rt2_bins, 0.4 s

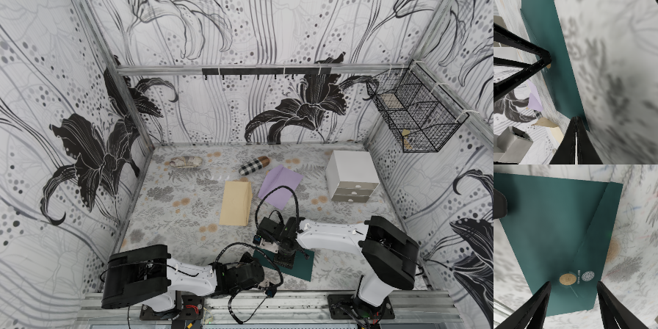R 165 -75 27, 15 -5 -99, 94 -31 16, 65. L 139 32 19, 56 -43 -70, -54 45 -71, 0. Camera -131 52 892, 64 1 -77, 0 -100 -2

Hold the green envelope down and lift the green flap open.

0 128 128 122 128 128 128 73 125 131 122 128 128 128 255
